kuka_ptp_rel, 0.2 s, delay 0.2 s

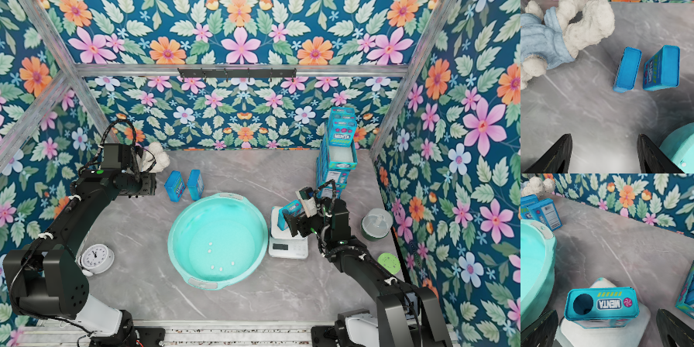R joints 10 70 29 14 -21 -10, 347 -185 150, 75 48 -44, 54 -84 0, 92. L joints 0 91 78 -42 0 0, 415 306 195, 57 0 -82, 0 -100 0, 60. Camera -112 -61 905, 63 -1 -78, -1 -100 0

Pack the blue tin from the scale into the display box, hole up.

R: PTP_REL {A1 -0.12, A2 -0.01, A3 -0.07, A4 0.04, A5 -0.12, A6 -0.07}
R: GRIP(93.3)
